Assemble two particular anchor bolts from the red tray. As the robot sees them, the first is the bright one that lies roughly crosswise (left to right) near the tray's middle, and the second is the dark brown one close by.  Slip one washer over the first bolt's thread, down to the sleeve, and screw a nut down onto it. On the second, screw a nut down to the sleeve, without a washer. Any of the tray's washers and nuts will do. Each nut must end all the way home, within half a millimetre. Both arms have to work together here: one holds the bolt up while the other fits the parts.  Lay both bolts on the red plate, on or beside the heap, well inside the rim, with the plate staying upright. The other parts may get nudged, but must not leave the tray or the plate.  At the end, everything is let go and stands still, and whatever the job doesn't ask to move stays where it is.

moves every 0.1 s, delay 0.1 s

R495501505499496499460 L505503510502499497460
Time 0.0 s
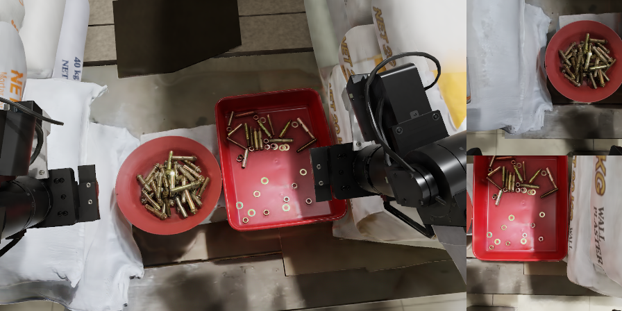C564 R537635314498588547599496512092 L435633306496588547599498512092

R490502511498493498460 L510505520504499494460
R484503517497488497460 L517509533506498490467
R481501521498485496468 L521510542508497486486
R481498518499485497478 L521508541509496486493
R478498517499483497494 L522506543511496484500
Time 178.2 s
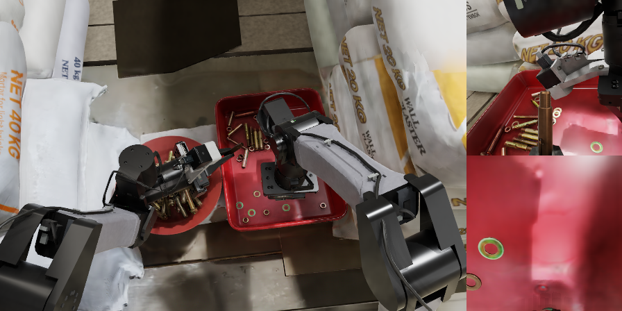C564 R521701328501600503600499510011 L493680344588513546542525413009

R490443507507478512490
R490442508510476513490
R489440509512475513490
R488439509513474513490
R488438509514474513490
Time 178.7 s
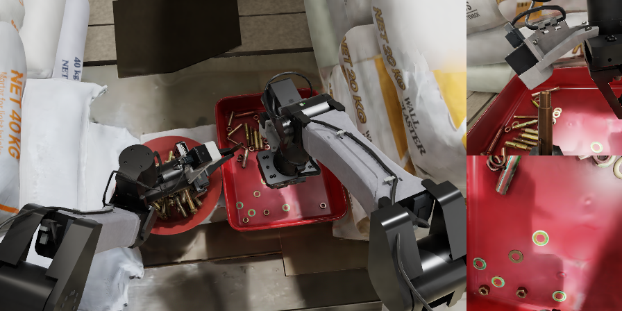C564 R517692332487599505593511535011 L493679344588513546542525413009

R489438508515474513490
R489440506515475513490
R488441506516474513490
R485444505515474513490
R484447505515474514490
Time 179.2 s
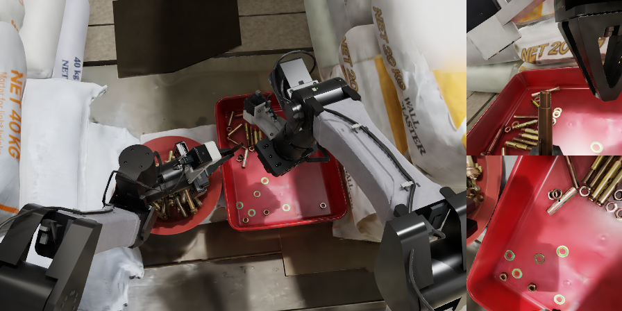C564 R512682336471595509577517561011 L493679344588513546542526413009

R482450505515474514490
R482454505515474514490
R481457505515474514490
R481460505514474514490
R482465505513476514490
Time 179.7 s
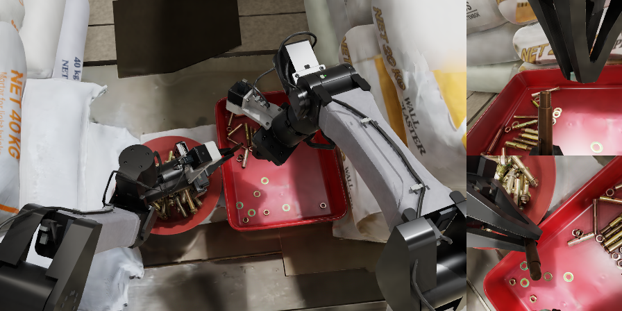C564 R506672339455588511553517583011 L493679344588513546542526413009

R484471504512478512490
R489476501509483510490
R491479502507486508490
R492482503506488508490
R493483502505491507490
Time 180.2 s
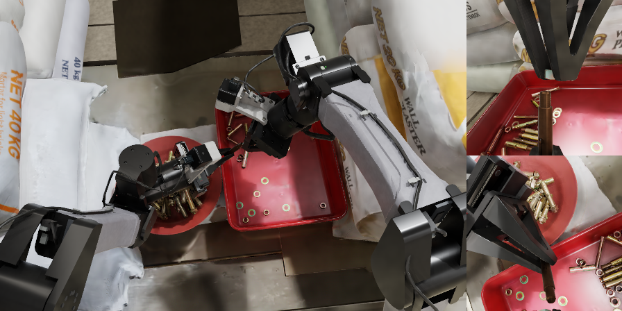C564 R501669342444582507532514594011 L493679344588513546542526413009

R495486500503493505490
R496486501502495504490
R497487501502497504490
R498486500502498504490
R498484499502498504490
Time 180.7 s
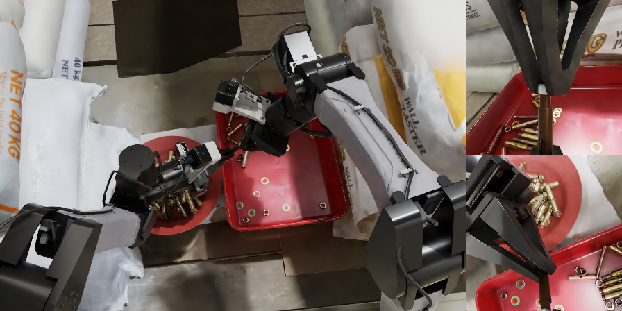C564 R500671343442581504526514595011 L493679344588513546542525413009

R498484499502498503490
R498484499502498503490
R498484499502498503490
R498484499502499503490
R499484499501499503490
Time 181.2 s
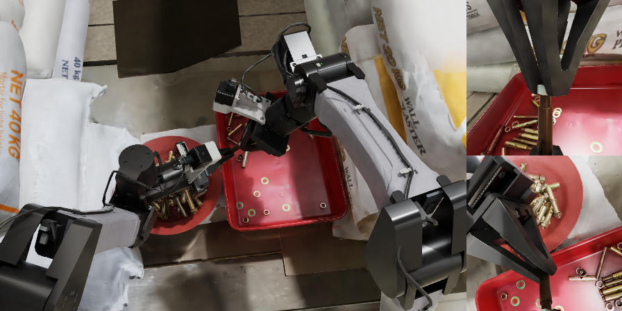C564 R500671343441581504525514596011 L493679344588513546542526413009

R499487499
R500490499
R501495498
R501498498
R501498500
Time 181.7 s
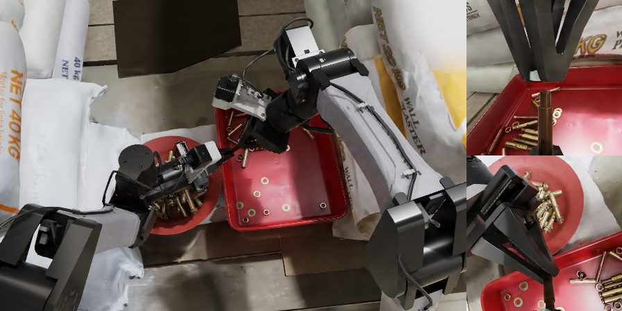C564 R499668343439579503524515596011 L493679344588513546542526413009

R501498500
R500498500
R500498500
R500498500
R500498500
R500498500
R500498500
R500498500
R500498500
R500498500
R500498500
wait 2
R500500500
R500502501
R500505501
R500507501499500499490
R500509500
R500511500497500499490
R500512500497500499490
R500514500496500499490
R500515501496500499490
R500517501496500499490
R499516502496500499490
R499516502496500499490
R499516502496500499490
R499516502496500499490
R498516502496500499490
R496516501496500499490
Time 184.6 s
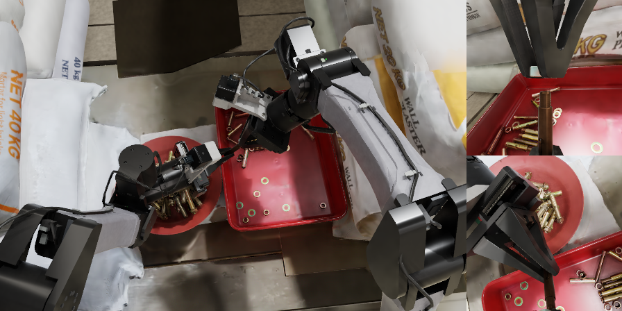C564 R499668343439579503524515596011 L493679344588513546542526413009

R496514501497500499490
R496508500
R498505500
R498505500
R499505500
R500505500
R500505500
R500505500
R500505500
R500504500
R500505500
R500504500
R500504500
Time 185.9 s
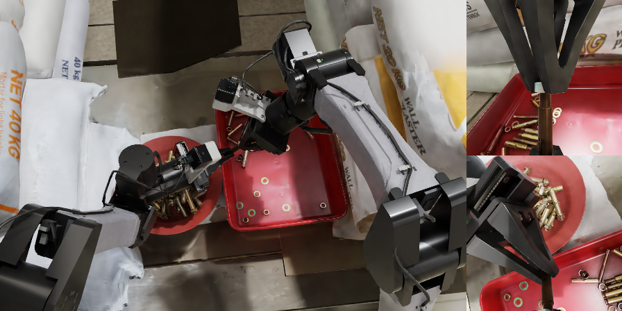C564 R499670343440580502524517596011 L493680344588513546542525413009

R500503500
R500503500
R500503500
R500503500
R500503500
R500502500
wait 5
R502498500
R505494500
R507490500
R508485501
R510480499
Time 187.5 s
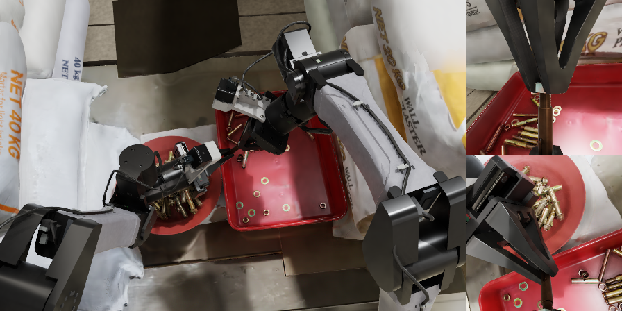C564 R499671343440580501525517595011 L493680344588514546542525413009

R512475498
R509478497 L500503499
R506483498 L500506499
R503488499 L500508499496499501491
R500491499503499500490 L500508499496499501491
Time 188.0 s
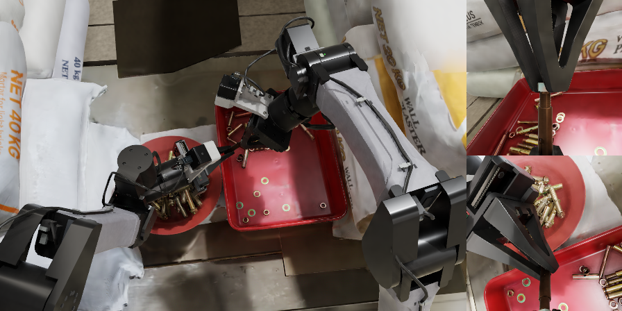C564 R500669343440580500526519595011 L494678345588511546542528414009

R499492499503499500490 L500508499496499501491
R500494500503499500490 L500507499496499501491
R501495501503499500490 L500507499497499501491
R501495500 L500507500497499501491
R501494500 L499505500
R501493500503499500490 L500504500
R501492501503499500490 L500503500
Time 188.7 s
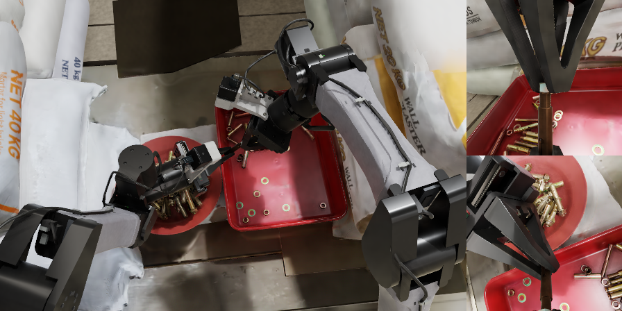C564 R500670342440580499526520595011 L494679344588512546542527413009

R501492501504499500490 L499503500
R501492501503499500490 L499503500
R501492501503499500490 L499502500
R501492501503499500490 L499503500
R500492501503499500490 L499502500
R500492501503500500490 L499502500
R500492501503500501490 L499502499
R500492501503500501490 L500502499
R500492501
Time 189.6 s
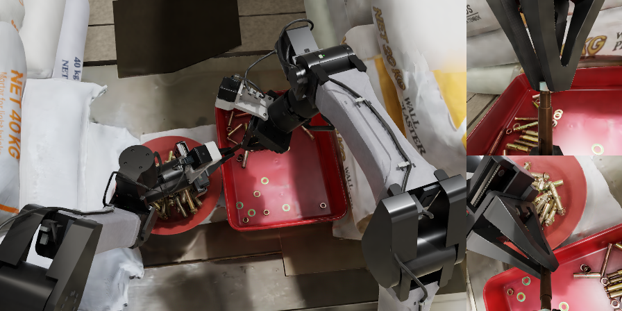C564 R501670343441581499526520595011 L494679344588513546542526413009

R500492501
R500492501
R500493501
R500495501
R499498501
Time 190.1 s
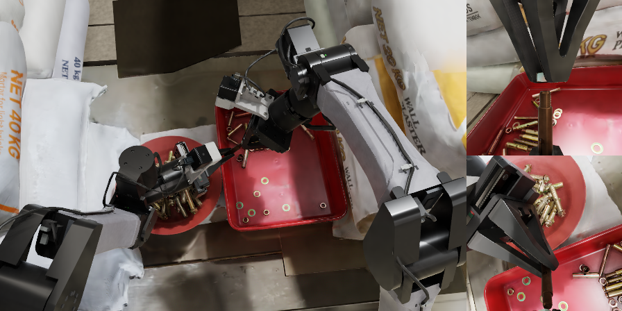C564 R501669342441580500525518595011 L494679344588513546542526413009

hold
hold
hold
hold
hold
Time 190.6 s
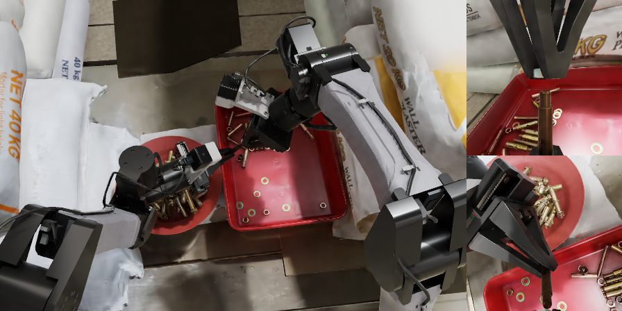C564 R500668343440580501525517595011 L494679344588513546542526413009

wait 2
R498501499
R497502499
R497503499
R497504499
R498504499
R499504498
R499504498
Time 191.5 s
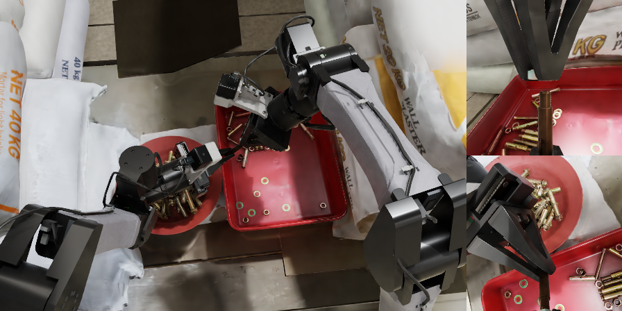C564 R500668343440580502525516595011 L494679344588513546542526413009

R499504498
R499504498
R499504498
R499504498
R500504498
R500504498
R501504499
R501503499
R500502499
R500502499
hold
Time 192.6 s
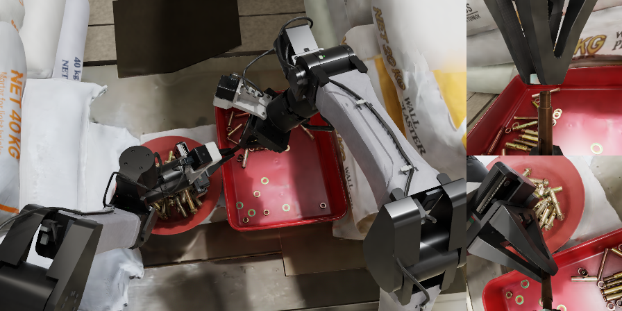C564 R500669343440580501525517595011 L494679344588513546542526413009

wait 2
R500502500
R500504500499500500490
R500505500
R500505501499500499490
R500507501498500499490
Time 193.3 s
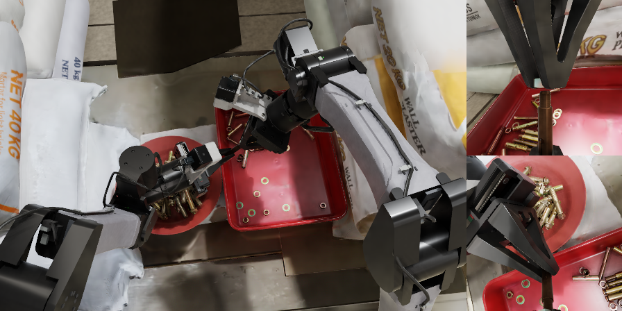C564 R500669342440580501525518595011 L494679344588513546542526413009

R500508501
R500509502
R500511502497500499490
R500511502497500499490
R500511502497500499490
R500510502497500499490
R500510502497500499490
R498508501
R497503500
R496500500 L500497501
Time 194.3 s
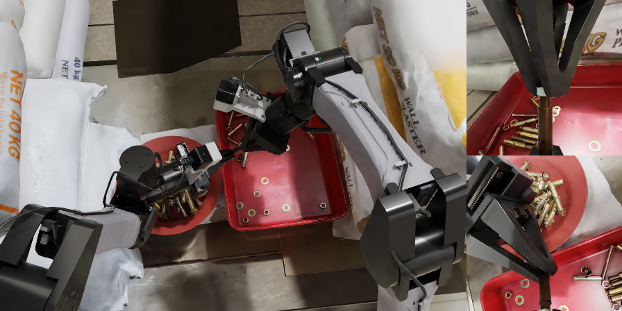C564 R500672343441581499526520595011 L494680344588514546542525413009

R495500500 L500496501
R495500500 L500496501
R495500500 L500496501
R496500500 L500496501
R497500500 L500496501
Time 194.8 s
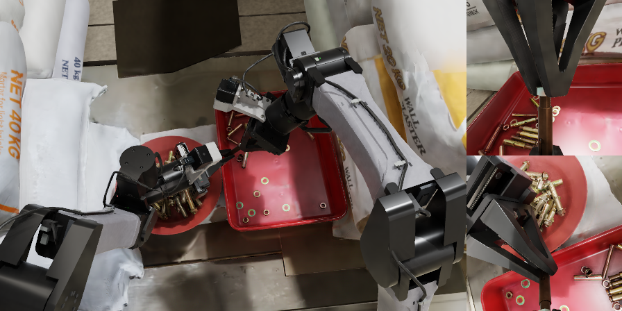C564 R500672343441581499526520594011 L494680344588514546542525413009

R497500500 L500497501
R497500500 L500497501
R497500500 L500497501
R498500499 L500497501
R498501499 L500497500
R498501498 L500497499
R498501499 L500497500
R498501498 L500497500
R498501499 L500498499
R499501498 L501498499
R499501498 L501498499
R499501498 L501498499
R499501498 L501498499
R499501498 L501498499
L501498499
R500501499504493500490 L501498499
R500501500509486501490 L501498499
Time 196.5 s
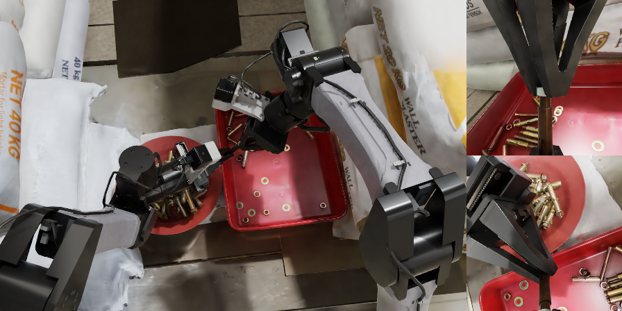C564 R499672343441581500526519595011 L493680345587514547543525413009

R500501500520471501490 L501498499
R499501501529459502490 L501498499
R500501501535450502490 L501498499
R500501501539445502490 L501498499
R500501501540443502490 L501498500
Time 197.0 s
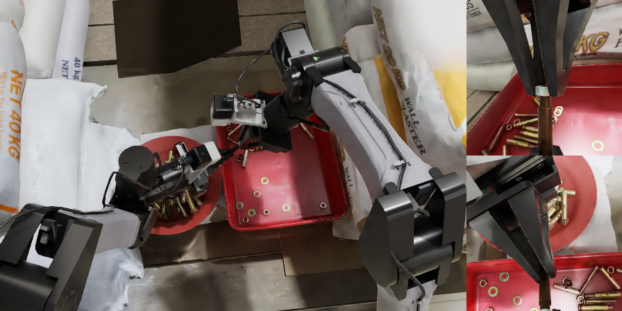C564 R499672344440580499489494599011 L493680345587513547543526413009

R500501501541441502490 L502498499
R500501501517475501490 L502499499
R501502500493508500490 L502499499
R501502500474535499490 L502499499
R501502499463551499490 L502499499
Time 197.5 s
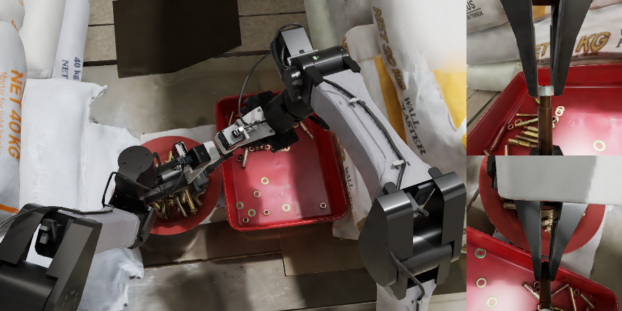C564 R498671345439579497456470585011 L493680345587513548543526414009

R501502499457559499490 L502499499
R501502499454563498490 L502499499
R501502499453565498490 L502499499
R501502499453566498490 L502499499
R501502499452566498490 L502499499
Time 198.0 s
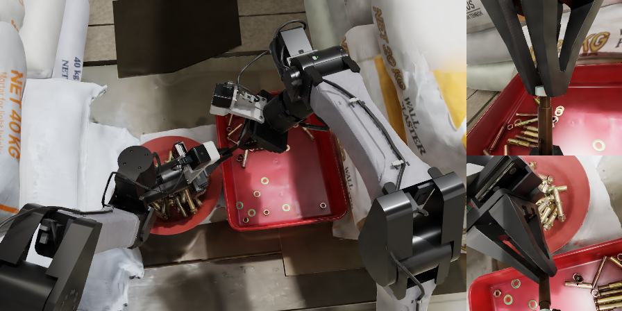C564 R499672344441580500514511598011 L493680345587513547543526414009

R500501499452566498490 L502499499
R500501499452566499490 L502499499
R500501499452567499490 L502499500
R500501499452567498490 L502499500
R500501499452567498490 L502499500
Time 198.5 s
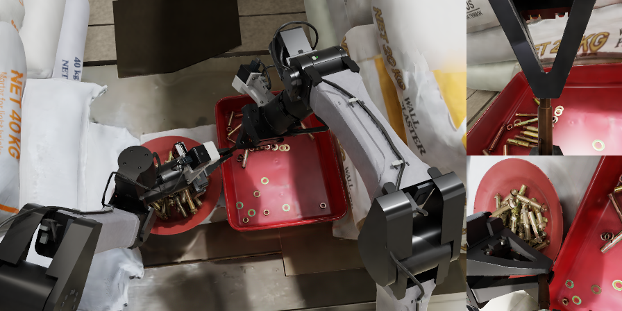C564 R498671341445583500579552533011 L493680345587513547543526413009

R500501499452566498490 L502499500
R500501499452566499490 L502499500
R499501500452566499490
R499501500452566499490
R499501500452566499490
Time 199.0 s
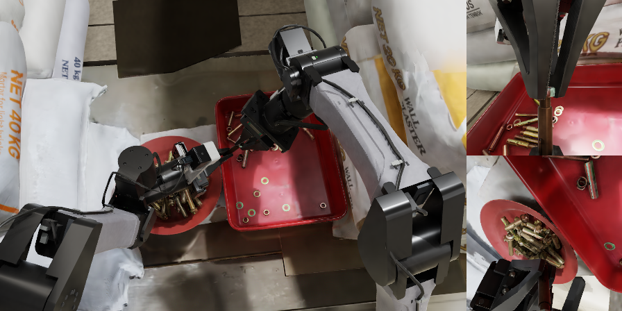C564 R497670341447585496570541441011 L493680345587513547543526413009

R499501501452566499490
R499500501465548500490
R499501501477531500490
R499500500487516501490
R499500500493509501490
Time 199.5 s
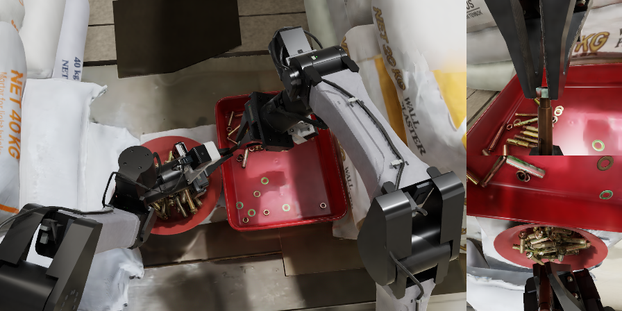C564 R496670341447584493523507403011 L493680345587513547543525413009

R499500500495505501490
R499500500497503501490 L501498499
R499500500497502501490
R499500500498502501490
R503496500
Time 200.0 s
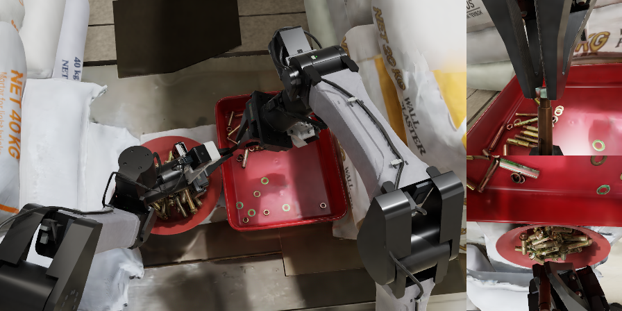C564 R495670342447584493517502401011 L493680345587513548543525414009

R506491500
R508488500
R510486500
R510488500
R509490501 L500503500
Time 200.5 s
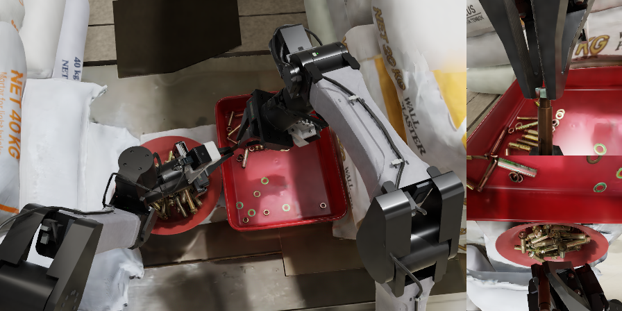C564 R496668341447584492516501401011 L493679345587512547543527414009

R507491501493511501490 L498504500
R507492502487520501490 L498504501
R507492502488519501490 L498504501
R506492502491514501490 L498504501
R506492502495509502490 L498504501
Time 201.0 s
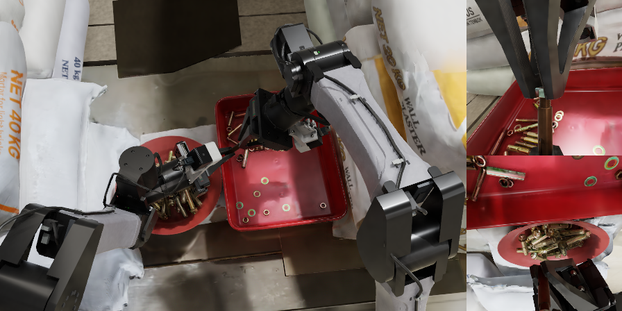C564 R496668341447584491505492400011 L494679344588512547542527414009

R506492502497506502490 L498504501
R506491502498505502490 L498503501
R506491502499504502490 L498503501
R506491502499503502490 L498503501
R505492501 L497504501
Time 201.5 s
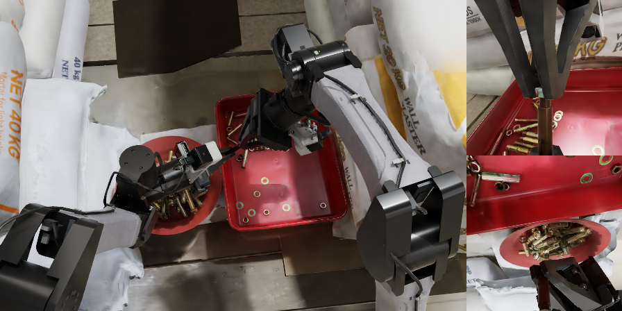C564 R496668342446584490500488401011 L494679344588512546542527413009

R503493501 L497504500
R502495500 L497506500
R502496501 L497506500
R502497501 L497507500
R502498500 L497507500
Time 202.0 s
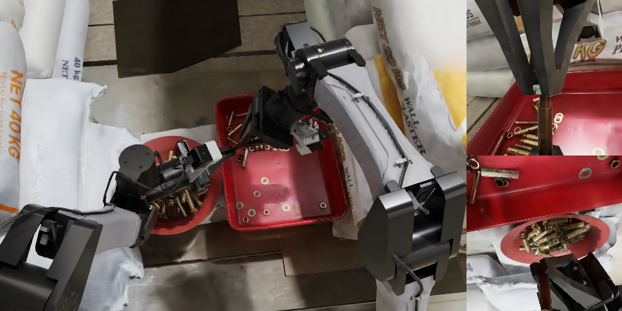C564 R496666342444583490499488401011 L494678344588512546542527413009

R502501499 L497505501
R503502498 L497503501
R503502499 L498503501
R503502499 L498503501
R503502499 L498502501
R503502499 L498501501
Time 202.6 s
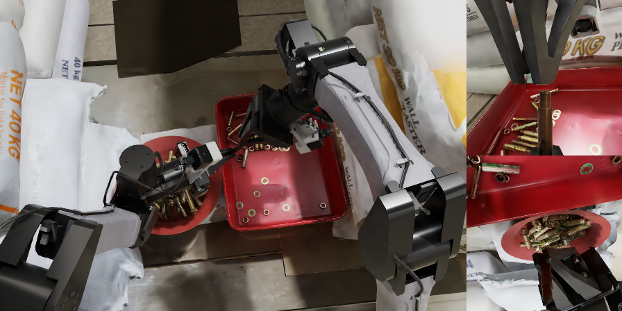C564 R496666342444582490500488401011 L494679344588513546542526413009

R503502499 L498501501
R503502499
R502502499 L499499502
R502501499 L499499502
R502501499
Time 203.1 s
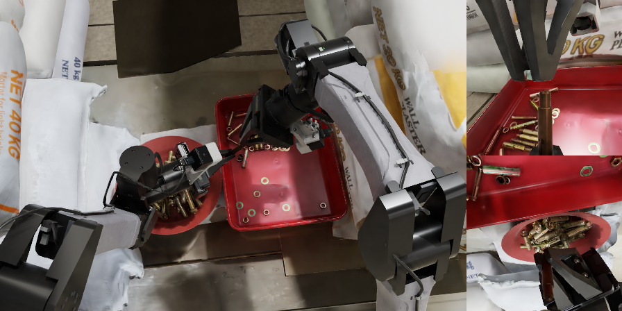C564 R497666342445583491499488401011 L494679344588513546542525413009

hold
hold
hold
hold
hold
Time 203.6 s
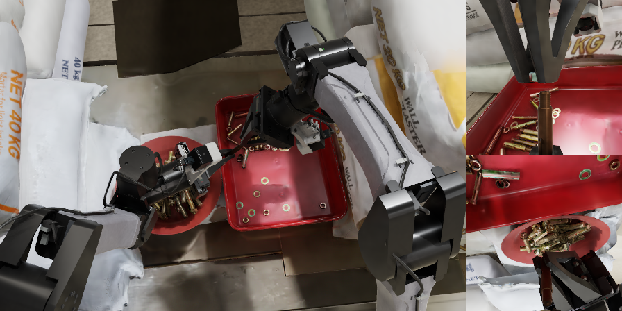C564 R497666342445583490499488401011 L494679344588513546542525413009

hold
hold
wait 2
R500498500515481501490
R500498500528462501490
R500497500540446502490
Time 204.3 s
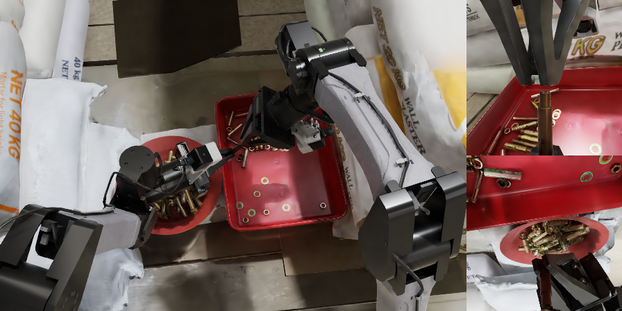C564 R497667341446583490507493400011 L494679344588513546542526413009

R500496501546437503490
R507496502535452501490
R514497502523470499490
R521503504513484495490
R523510504508491491490
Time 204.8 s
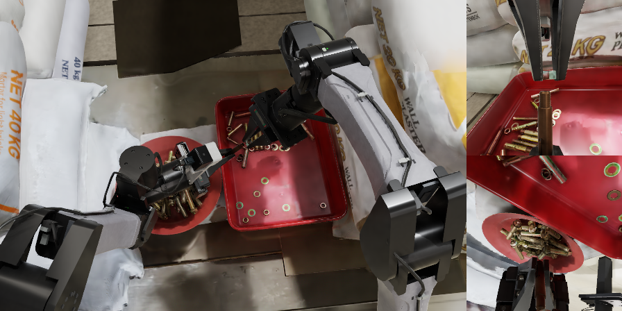C564 R501668341448585493556528422011 L494679344588513546542526413009

R521522503505494485490
R518532503503496480490
R516539505503497477490
R516543508503498475490
R513547510504498474490
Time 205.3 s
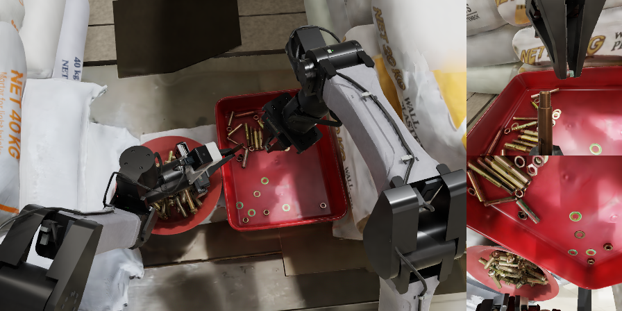C564 R510675341465594494564519426011 L494679344588513546542526413009

R513550514505499473490
R513553516505500475490
R513555517505501477490
R510553517505502481490
R506548517506502485490
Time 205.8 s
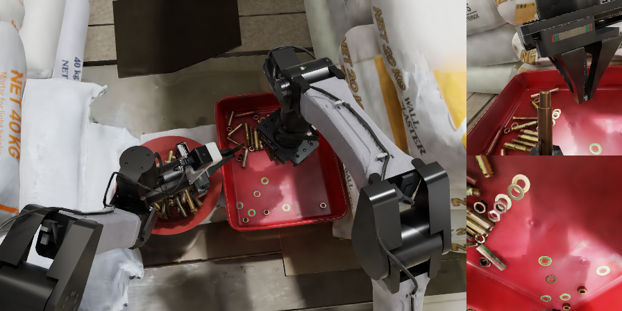C564 R515688340493600497570503429011 L494679344588513546542526413009

R502538516505502490490
R500534515505501494490
R498532514504501496490
R497531512503501497490
R497530510501501496490
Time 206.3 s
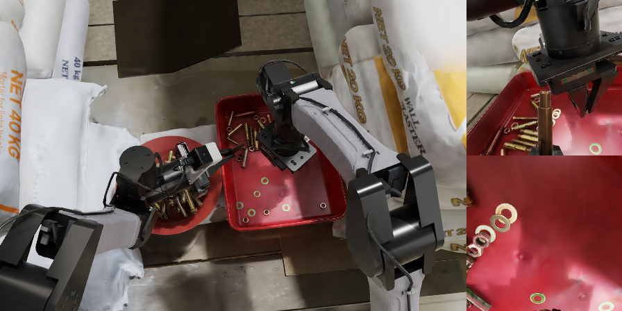C564 R517696342501600500570500429011 L494679344588513546542526413009

R497529508499501496490
R498528507498501496490
R497526506499501497490
R497524507500501497490
R497522507
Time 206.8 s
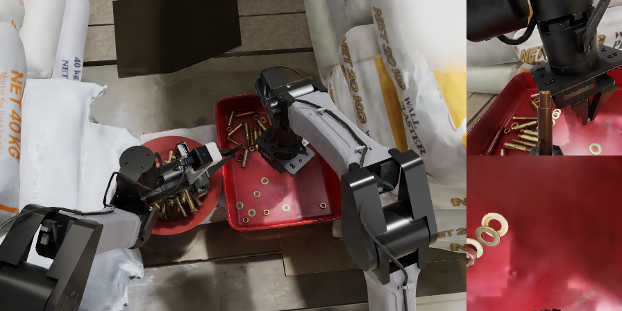C564 R518701342503600498570497429011 L494679344588513546542526413009

R497523506
R497523506
R497522505
R497521506
R497521506
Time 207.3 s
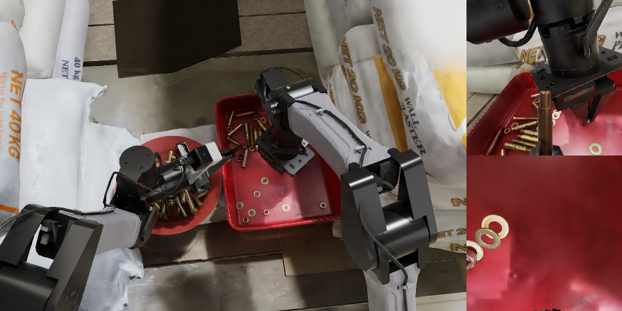C564 R518702342503600499570497429011 L494679344588513546542526413009

R497521506
R497517504
R498509503
R499502503
R499502503
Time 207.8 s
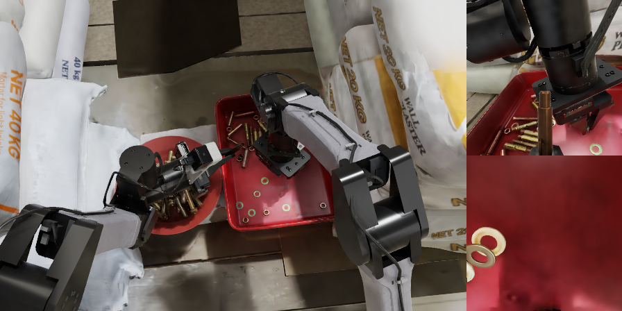C564 R517706342505600498569495428011 L494679344588513546542526413009

R499502503
R499500501501500500516
R500498500501500501516
R500489500501500501513
R499481500
R500474503
